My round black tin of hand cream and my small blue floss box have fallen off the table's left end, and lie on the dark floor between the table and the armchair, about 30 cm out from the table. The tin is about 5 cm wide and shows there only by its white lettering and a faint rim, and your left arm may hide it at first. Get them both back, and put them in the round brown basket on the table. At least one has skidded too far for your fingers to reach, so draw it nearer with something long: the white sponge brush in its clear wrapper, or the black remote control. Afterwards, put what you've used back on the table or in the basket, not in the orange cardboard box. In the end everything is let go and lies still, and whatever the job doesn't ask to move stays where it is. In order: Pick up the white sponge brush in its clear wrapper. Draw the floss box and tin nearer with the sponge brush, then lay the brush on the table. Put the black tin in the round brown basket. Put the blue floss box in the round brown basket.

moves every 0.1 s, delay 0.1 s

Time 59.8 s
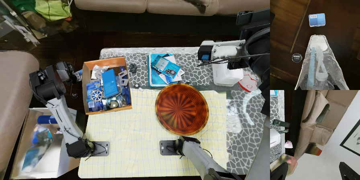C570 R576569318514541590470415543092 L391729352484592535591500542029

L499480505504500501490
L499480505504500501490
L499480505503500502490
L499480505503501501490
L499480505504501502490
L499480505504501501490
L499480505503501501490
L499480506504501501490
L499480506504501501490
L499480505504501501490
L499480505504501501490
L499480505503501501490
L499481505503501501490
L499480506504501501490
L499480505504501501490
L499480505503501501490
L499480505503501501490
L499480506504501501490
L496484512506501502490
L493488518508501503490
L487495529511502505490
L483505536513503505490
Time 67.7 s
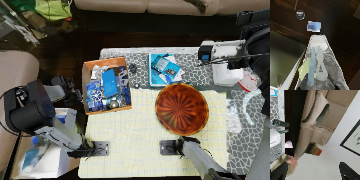C570 R576569318514541590470415543092 L410707306492598517590500543029

L502497497
L502497497
L502497497
L502497497
L502497497
L502497498
L501498499
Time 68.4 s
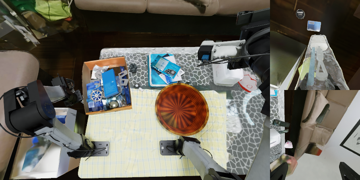C570 R576569318514541590470415543092 L411706305492598517590500543029

hold
hold
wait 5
L499491502500499501508
L499483503501498501500
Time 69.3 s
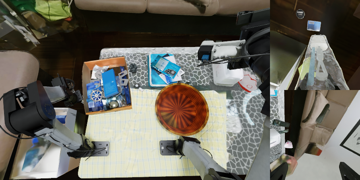C570 R576569318514541590470415543092 L411706305492598517590500543029

L498468506501495503500
L496457509502493504500
L492442516504491506500
L488431523507489509500
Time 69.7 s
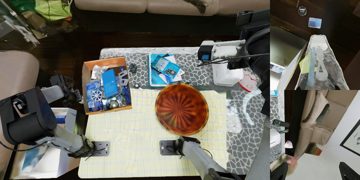C570 R576569318514541590470415543092 L413694303490599513588503547030

L487425525507488510500
L487424523507487510500
L488424520506486510500
L490423518506486510500
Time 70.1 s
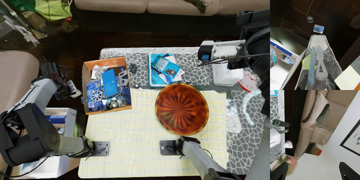C570 R576569318514541590470415543092 L411671307480597514583509556030

L495423515508488510500
L500424512509489510500
L505433507509491509500
L507441506509493508500
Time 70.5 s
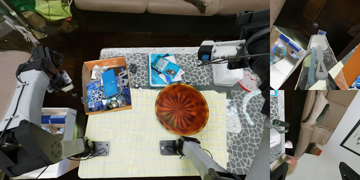C570 R576569318514541590470415543092 L413650309472595516577512562030

L516445501508496508500
L524443498509499508500
L533443495511503507500
L537445494513505506500
